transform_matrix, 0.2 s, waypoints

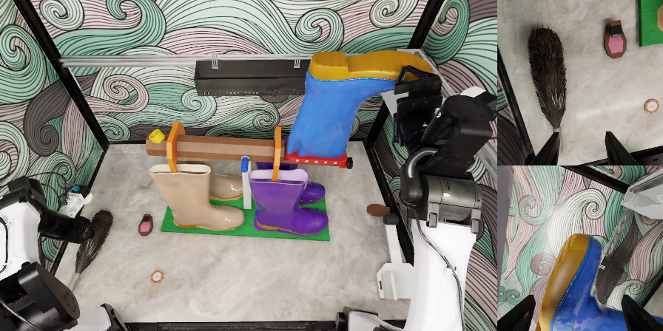R 334 -355 558, 99 -11 3, -1 -33 -94, 86. L 239 419 160, 25 -11 -96, -20 -98 6, 45. Camera -127 -56 888, 64 1 -77, 0 -100 -1
right matrix: -0.117 -0.009 0.993 0.334 -0.936 -0.332 -0.113 -0.355 0.331 -0.943 0.031 0.558; gripper: 0.086
left matrix: 0.947 -0.197 0.253 0.239 -0.175 -0.979 -0.107 0.419 0.269 0.057 -0.961 0.160; gripper: 0.045

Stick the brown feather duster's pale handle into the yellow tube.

right gripper: 0.087
left matrix: 0.973 -0.185 0.136 0.214 -0.174 -0.981 -0.089 0.436 0.150 0.063 -0.987 0.125; gripper: 0.044
